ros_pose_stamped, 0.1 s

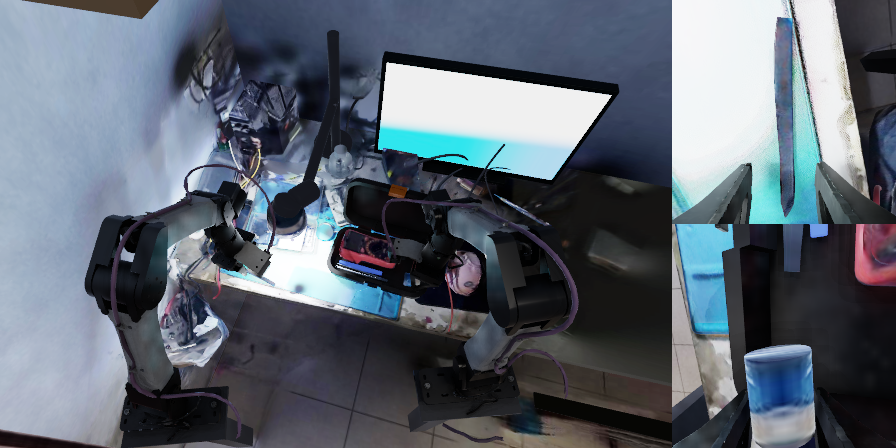R 233 -241 59, -13 27 -95, 90 -37 -23, 31. L 317 169 33, -11 -17 -98, -84 54 0, 32. Camera -136 -35 937, 53 -3 -85, -8 -100 -2
right_pose: {position: {x: 0.2333, y: -0.2415, z: 0.0588}, orientation: {x: -0.829, y: -0.539, z: -0.018, w: 0.149}}
right_gripper: {position: 0.0306}
left_pose: {position: {x: 0.3175, y: 0.1694, z: 0.0334}, orientation: {x: 0.476, y: -0.874, z: 0.048, w: 0.090}}
left_gripper: {position: 0.0323}

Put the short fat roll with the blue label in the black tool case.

right_pose: {position: {x: 0.2426, y: -0.2426, z: 0.0357}, orientation: {x: -0.844, y: -0.515, z: -0.031, w: 0.144}}
right_gripper: {position: 0.0101}
left_pose: {position: {x: 0.3158, y: 0.1678, z: 0.0144}, orientation: {x: 0.475, y: -0.874, z: 0.050, w: 0.090}}
left_gripper: {position: 0.0325}
